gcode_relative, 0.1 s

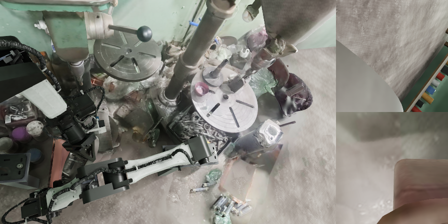R -39 147 94, 36 -1 -93, 93 5 36, 4. L 26 36 350, -63 -46 -62, -23 -66 72, 7. Camera -127 -9 1100, 38 -30 -88, -12 -95 27

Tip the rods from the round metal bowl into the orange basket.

T1 G91 G1 X-0.2 Y-0.5 Z-0.4 A0.0 B0.0 C0.0 S0.0
T2 G91 G1 X0.3 Y2.3 Z0.4 A-0.6 B0.3 C-0.1 S0.0
